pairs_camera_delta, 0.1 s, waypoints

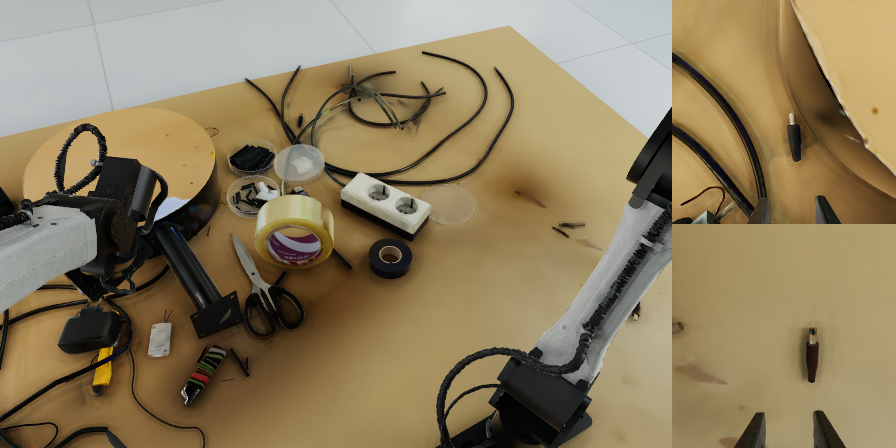R 487 9 849, 0 57 82, 98 18 -12, 27. L -338 69 797, -44 26 86, 60 -63 49, 27. Camera 691, 1 -67 -75

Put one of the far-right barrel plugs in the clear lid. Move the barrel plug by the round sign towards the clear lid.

R: position x=+6 y=+0 z=+1 rotation rx=+0.0 ry=+0.7 rz=+0.4 grip=-1 | L: position x=-8 y=-4 z=+3 rotation rx=+0.8 ry=-2.5 rz=-0.1 grip=-1
